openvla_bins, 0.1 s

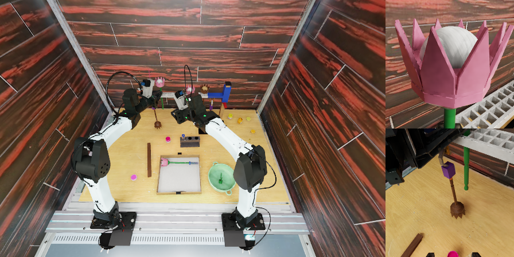R -93 -83 796, -68 -17 72, 70 -43 57, 28. L -179 -197 837, 59 -60 54, 81 46 -38, 8. Camera 859, 2 -63 -78

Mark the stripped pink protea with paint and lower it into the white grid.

129 135 130 126 130 118 78 128 128 127 128 128 128 75
